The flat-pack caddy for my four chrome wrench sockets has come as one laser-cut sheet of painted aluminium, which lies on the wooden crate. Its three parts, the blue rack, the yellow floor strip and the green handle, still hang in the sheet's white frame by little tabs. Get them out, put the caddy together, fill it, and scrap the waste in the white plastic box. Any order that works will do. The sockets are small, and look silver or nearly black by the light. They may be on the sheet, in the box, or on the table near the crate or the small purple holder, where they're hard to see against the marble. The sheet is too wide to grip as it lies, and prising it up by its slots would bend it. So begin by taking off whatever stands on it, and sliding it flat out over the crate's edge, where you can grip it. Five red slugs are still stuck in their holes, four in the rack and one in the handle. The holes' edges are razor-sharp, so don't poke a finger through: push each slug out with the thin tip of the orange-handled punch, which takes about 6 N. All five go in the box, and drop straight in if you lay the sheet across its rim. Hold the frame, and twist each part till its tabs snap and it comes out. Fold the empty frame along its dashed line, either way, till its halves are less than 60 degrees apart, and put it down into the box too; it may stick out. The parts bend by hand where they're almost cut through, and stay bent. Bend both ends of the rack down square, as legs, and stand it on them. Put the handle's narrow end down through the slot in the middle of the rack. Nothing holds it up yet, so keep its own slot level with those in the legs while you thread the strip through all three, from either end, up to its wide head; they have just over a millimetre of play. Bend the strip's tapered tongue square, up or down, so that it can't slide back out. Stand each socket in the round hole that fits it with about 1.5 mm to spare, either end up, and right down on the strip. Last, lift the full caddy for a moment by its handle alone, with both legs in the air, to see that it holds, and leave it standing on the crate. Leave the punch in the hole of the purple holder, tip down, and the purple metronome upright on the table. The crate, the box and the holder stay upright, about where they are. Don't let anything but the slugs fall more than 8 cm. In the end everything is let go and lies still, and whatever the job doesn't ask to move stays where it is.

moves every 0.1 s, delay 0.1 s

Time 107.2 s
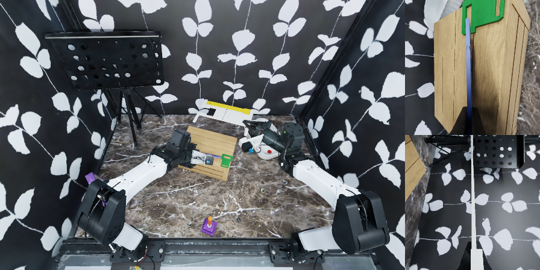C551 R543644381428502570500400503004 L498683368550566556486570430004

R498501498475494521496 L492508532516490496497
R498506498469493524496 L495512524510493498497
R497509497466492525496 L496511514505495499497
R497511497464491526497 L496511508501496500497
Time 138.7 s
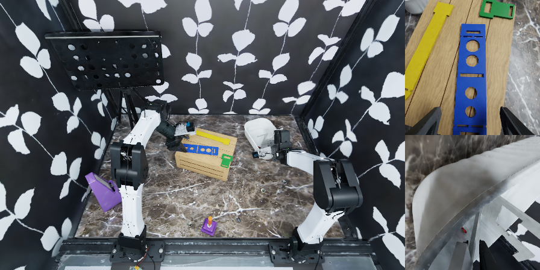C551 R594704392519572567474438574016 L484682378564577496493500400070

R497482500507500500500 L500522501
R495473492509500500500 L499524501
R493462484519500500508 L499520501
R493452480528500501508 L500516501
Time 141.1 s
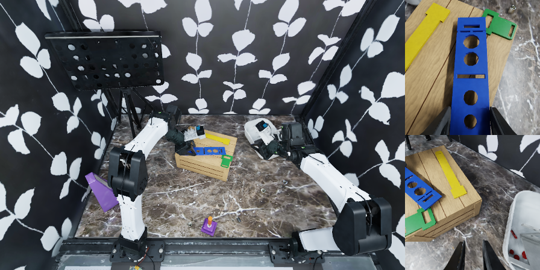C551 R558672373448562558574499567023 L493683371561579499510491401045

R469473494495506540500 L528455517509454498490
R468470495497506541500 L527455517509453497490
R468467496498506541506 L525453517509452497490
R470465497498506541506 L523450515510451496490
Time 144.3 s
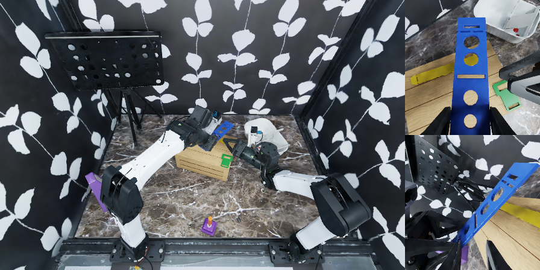C551 R525665373423502563534585539032 L511665372539578549577500437045

hold
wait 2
R497501502492500508507
R495501505484501515507
R494501508477502521509
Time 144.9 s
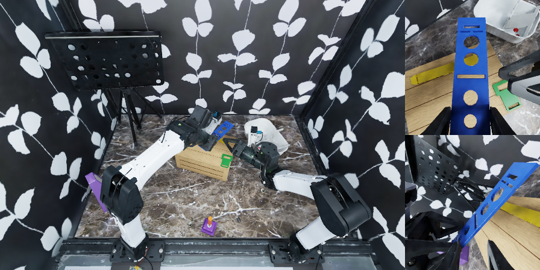C551 R525665373423502563532587537036 L511665372539578549577500437045

R493502510473502525505
R492503510471502527507
R491502512470503528505
R487501516478503521496
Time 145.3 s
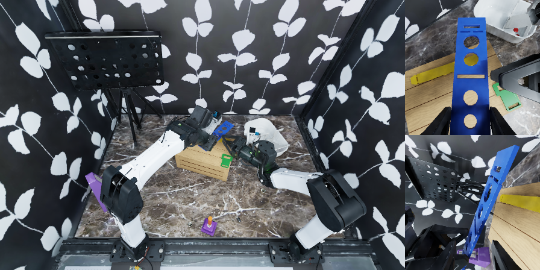C551 R523665375423502564513598513046 L511665372539578549577500437045

R483500519486502514494
R487501515492502508488
R493504509495502505491
R499506504496502503478
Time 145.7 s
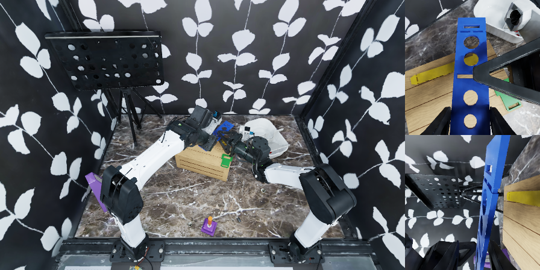C551 R518663380423500564501600501038 L511665372539578549577500437045

R500506503497502502482
R499506502498502501475
R499504502499501501483
hold
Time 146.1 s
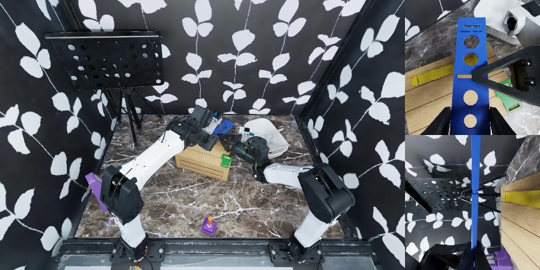C551 R518665380424502565500600497004 L511664372540577549577501437045

R499499500
L499500499499500500516
L500500499499501500516
R501498500 L500500499500501500511
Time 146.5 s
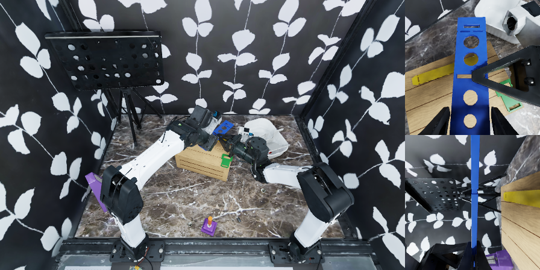C551 R518665380424501565499600497004 L511665372539578549578501437054

hold
hold
hold
L500499500500500500513
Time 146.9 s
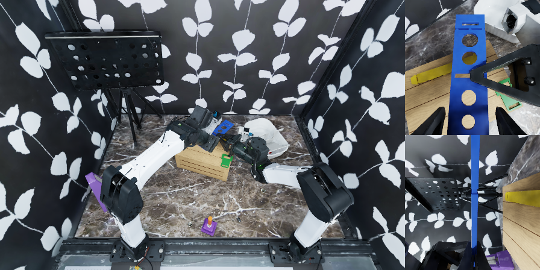C551 R518665380424500565499600498004 L511665372539578549577501437060

L500499500500500500512
L500499500500500500507
hold
hold
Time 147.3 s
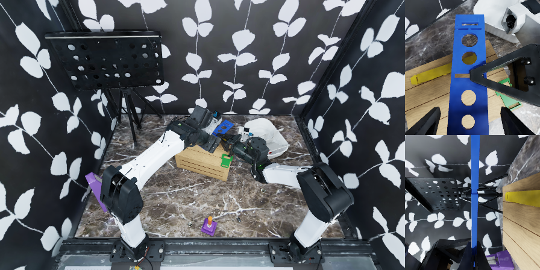C551 R518665380424500565499600498004 L511665372539578549577501436072

hold
L497490497
L494482493
L492472490
L490465489
R499500500499491500496 L489469486498502488500
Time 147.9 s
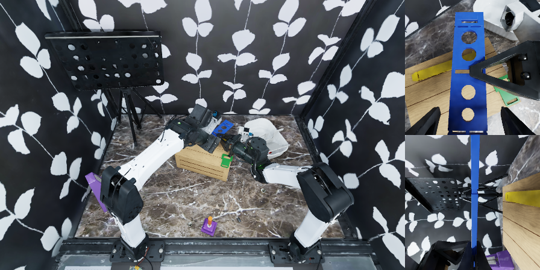C551 R518665380424500565499600498004 L510663370538579547577501436072

R498500500500482500496 L488476484494504478500
R497499501500474499496 L488484484490505470500
R493498501500469499496 L494489484488507466500
R490496496500466499496 L502488485488509462500
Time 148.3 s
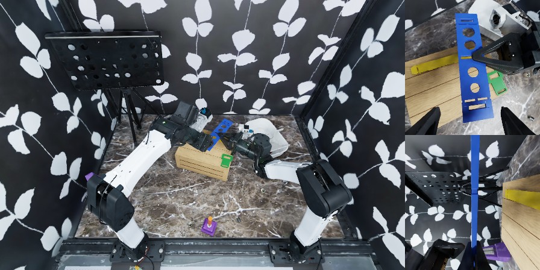C551 R519665382416500554499600498004 L504658367552575541575482436072

R489498492499464499496 L505485484489510460500
R490501490498463498496 L504480484490510459500
R492502490498463498496 L504475484491510459500
R494503490497463498496 L503475484492510459500
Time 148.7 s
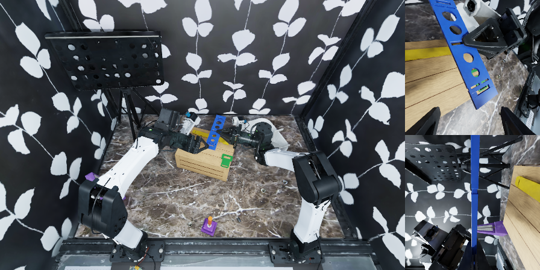C551 R517663383405499530499600500004 L501661363574561528563452439072

R496503490497464497496 L502476483492510459500
R498504490496474497496 L500485484493510462492
R500505490496483498496 L499492486495510464492
R501506491496491499496 L500491490499508472470
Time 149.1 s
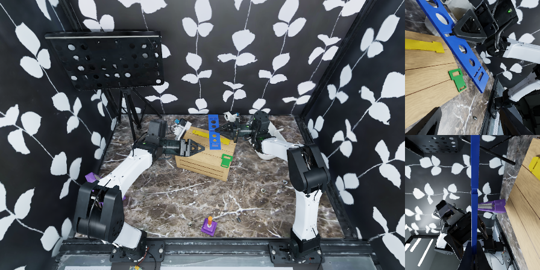C551 R515662382400500496500600500004 L500663358594530517535422448067

R501506496497495499496 L500488493502507478475
R501505500497497499496 L512488498504506482482
R501505501497498499496 L522496499503505484494
R501504503 L520497499502503488500
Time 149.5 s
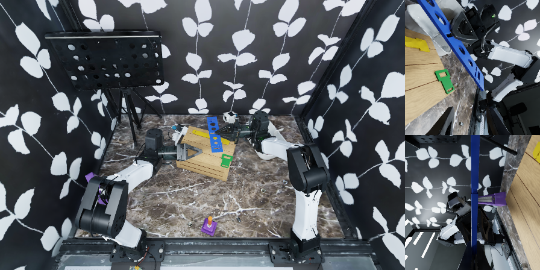C551 R515662380400500490500600499004 L501665357599510513515414451036

R501502503 L513491498504502492500
R501500502 L503483501506499495500
L499486502506499496500
L499492501503499498500
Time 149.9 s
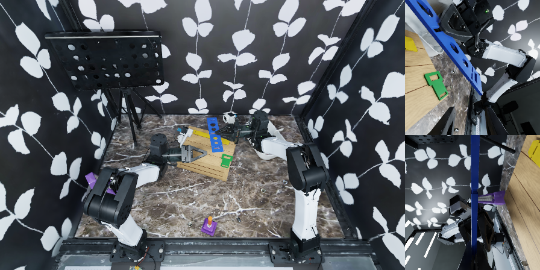C551 R516663381401500490501600496004 L506666356600503509507413451035

L499494501503499498500
L499497501
hold
hold
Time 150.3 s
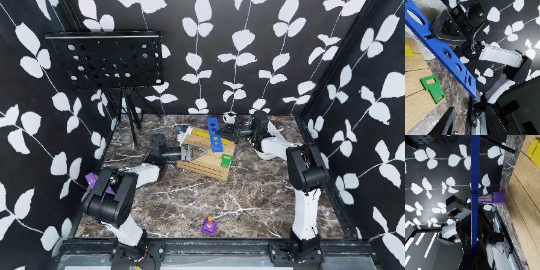C551 R516663381401500490501600496004 L506663356600501509506414449035

L499502500
L499502501
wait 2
L503500501489500499500
L506500502478500498500
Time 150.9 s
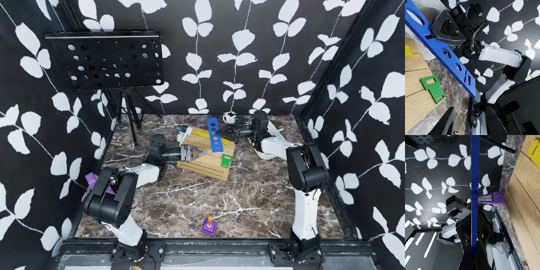C551 R516663381401500490501600496004 L506663356600501509505414449035

L509499502469500497500
L511498503464500497500
L513497503462500496505
L515496504462500496505
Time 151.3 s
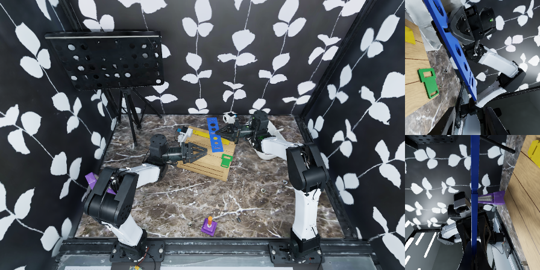C551 R516663381401500490501600496004 L507663356599501510504403474036

L521496505472500497496
L527495507483500498495
L523495506491500499491
L514496506495500499494
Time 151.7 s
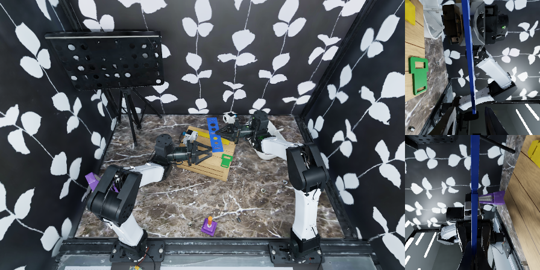C551 R516663381401500490501600496004 L513663356600501509501400500033

L506497505497499499485
L504498504498500500488
L504496503500500500477
L504496503500500500483
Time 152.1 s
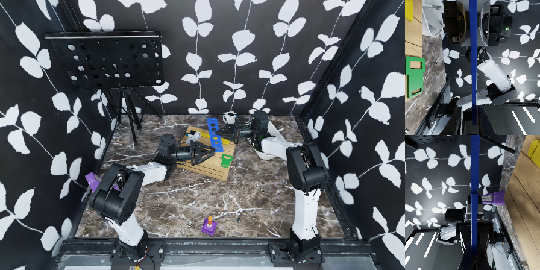C551 R516663381401500490501600497004 L515663357600501510501400503011

L503499502
L501500502
L501502503507500501500
L500503503515499502500
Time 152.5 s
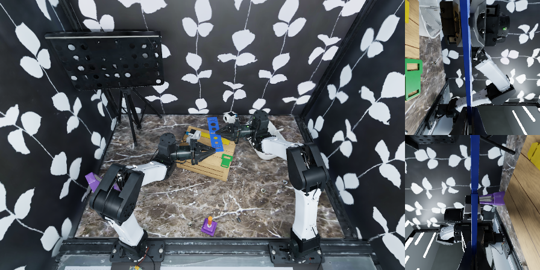C551 R516663381400500490501600497004 L515662357600501509501400503004

L500506502531499503497
L500508502545499504497
R499502499497500499496 L500510504558499505497
R499502499497500499496 L499510505566499506497
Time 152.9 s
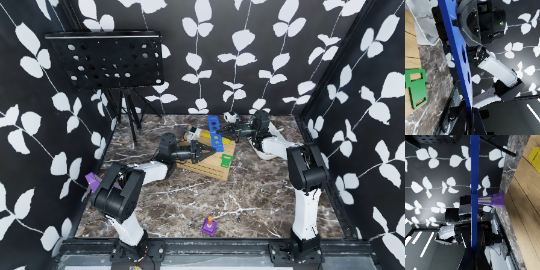C551 R517663382400500491500600500004 L515664358600501509503402479004

R498502498497500499496 L499509506571499506497
R498501498497500499496 L499508506574499507497
R498500498 L499506508573499506497
R498499498 L498504509572499506497
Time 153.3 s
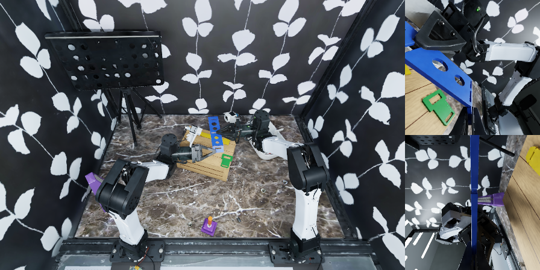C551 R517664382400501491501600498004 L515667359600501510508432427004

R498498498 L498501508566500506497
R498498498 L498499507561500505497
R498497498 L499498505548500504497
R499497498 L499497504537500503497
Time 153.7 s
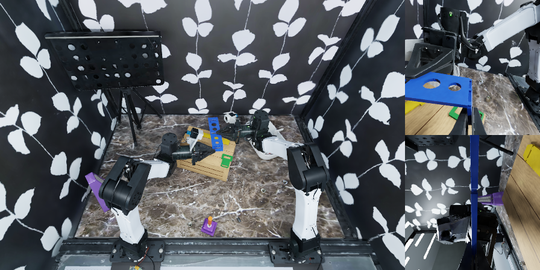C551 R517664382400501491501600496004 L515669362599501510510476403004

R499497498 L500497502525500502497
R499497499 L500497500517500501497
R499498499 L500498499507501500514
L500498498499501499513
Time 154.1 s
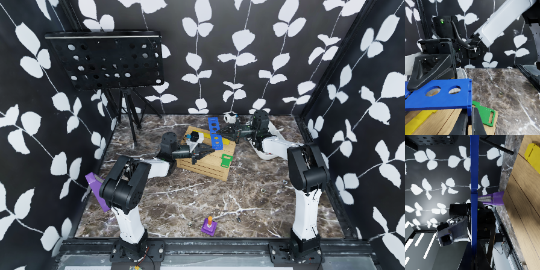C551 R517664381400501491501600496004 L515669363599501510510502401005

L487498497498501499511
R505497503503501501496 L474499495
R507497504503501501496 L462499499503501500513
R506497502503500501496 L456497501507501500512
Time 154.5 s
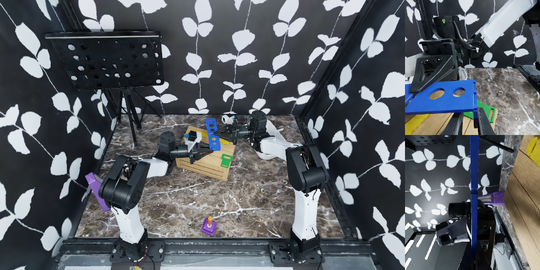C551 R514664380400501491502600494004 L511670364599501511511500401019

R505498500503499501496 L468492513518501501507
R504498500 L483490520528504502500
R502499500 L495490529535505503500
L497496536535504504500
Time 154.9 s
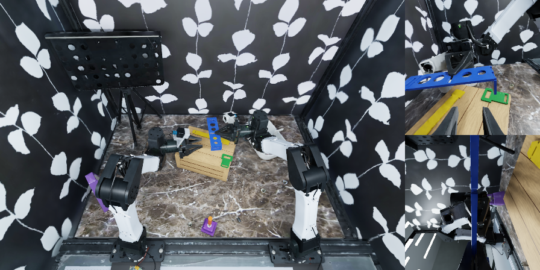C551 R515663381400501490501600496004 L501668371599500515515512402028

L494502537534503505500
L493502537534502505500
L493501537535502505505
L494502537534502505505
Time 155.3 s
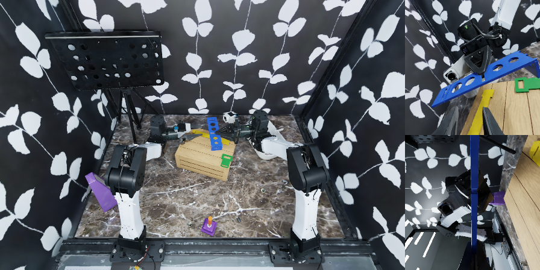C551 R516663381401501490501600497004 L501665387599498513512551415029

L494503538534503505500
L493503539534502505500
L494506524523502503500
L495508508512502502500
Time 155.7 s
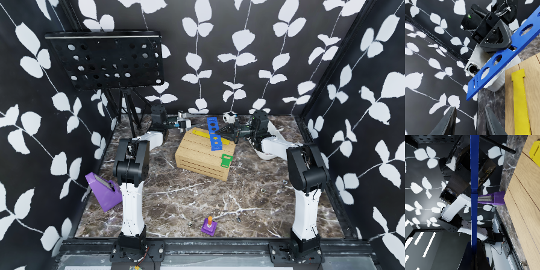C551 R516663381401501490501600497004 L500663402599498512509579439033

L497509497503503502500
L498507495501503501500
L498506496
L498504496
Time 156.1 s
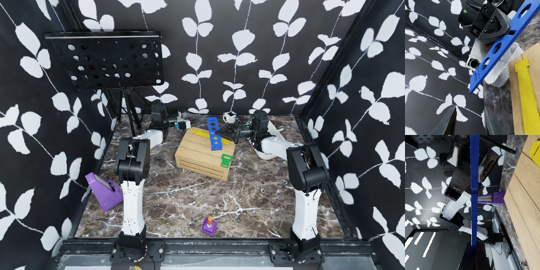C551 R516663381401501490501600497004 L499664404599498512508583445033

L498504497
L498504498
L498504499
L499504500
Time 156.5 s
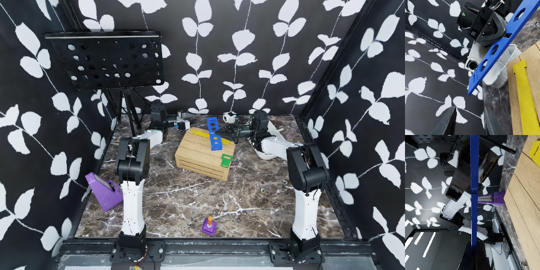C551 R516663381401501490501600497004 L499664403599498510507583445033

L500504500
L501503500
L500502500
hold
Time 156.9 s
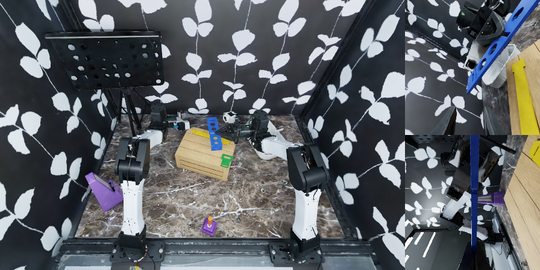C551 R516663381401501490501600497004 L499665403600498510507583445033

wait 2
L505501500510499501500
L509499500521499503500
L513498500530499504506
L515497501535499504506
L519493501538499504505
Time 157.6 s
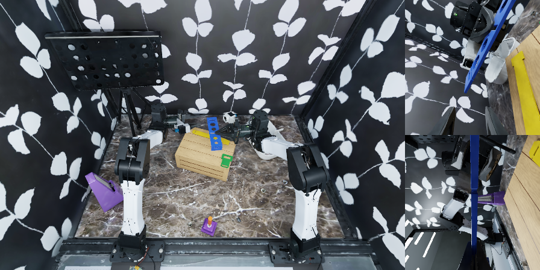C551 R516663381401501490501600497004 L499666403599499510505591459037

L521491501540499504500
L525491504530498503495
L529490506521498501495
L523491506512498500490
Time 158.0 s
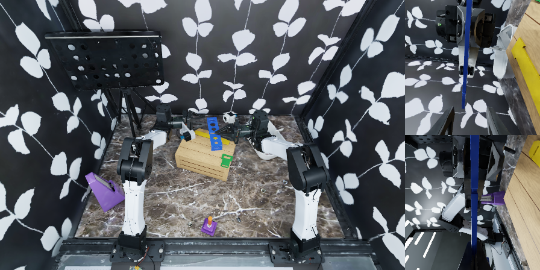C551 R516663381401501490501600497004 L504666402600500509502599487038

L515493505507498500493
L506492505505498500485
L502490505505499500488
L502490504504499500477
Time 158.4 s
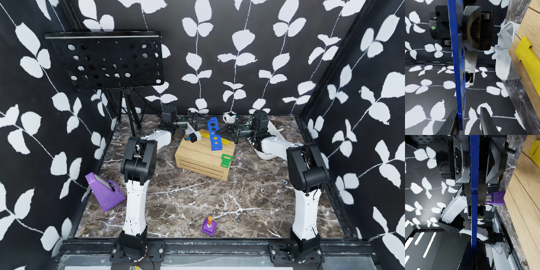C551 R516663381401501490501600497004 L510666403600500509501600494023

L502492504503499500483
L501495503
L501495503
L501497502494499499500
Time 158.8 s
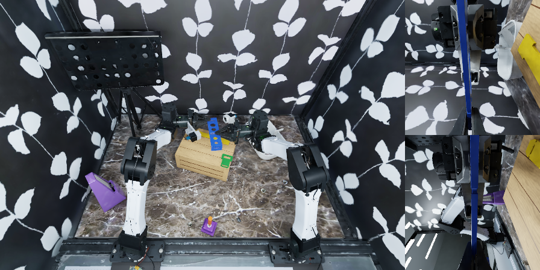C551 R516664381401501490502600494004 L510665403600499509501600496004

L501499502485499498500
L501502501469499496497
L501506500455499495497
L501508498442499494497
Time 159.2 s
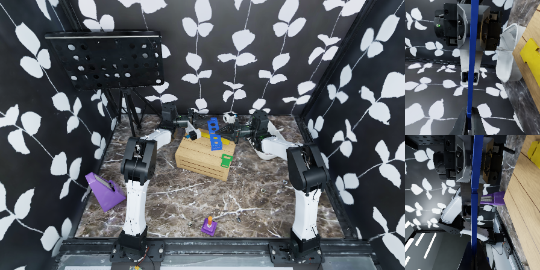C551 R516663381400501490501600496004 L511665403600499509502599484004

L501510496434499493497
L501511494428499492497
L501510493426499492497
L501508491426499493497
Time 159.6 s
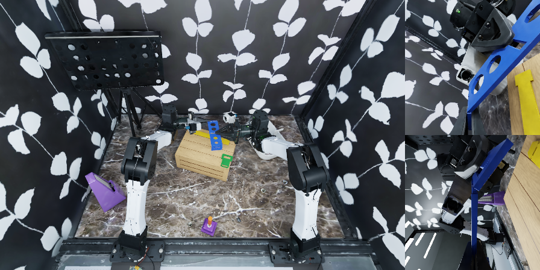C551 R516663381400501490501600496004 L511667402600499510507575435004

L501506490427500493497
L501504490432499494497
L501502489437499494497
L501501491450499496497
